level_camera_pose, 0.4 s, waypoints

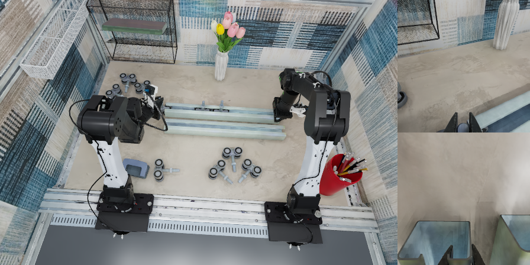R 365 847 576, 0 100 -1, -7 -1 -100, 17. L -153 788 632, 46 23 86, 88 0 -48, 11. Camera 877, 1 86 51, 100 -2 0
R591712394500600499493499400017 L462697408546523586588500452011

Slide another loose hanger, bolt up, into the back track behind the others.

R591713394499600500494500400006 L464699408526524594596500473000
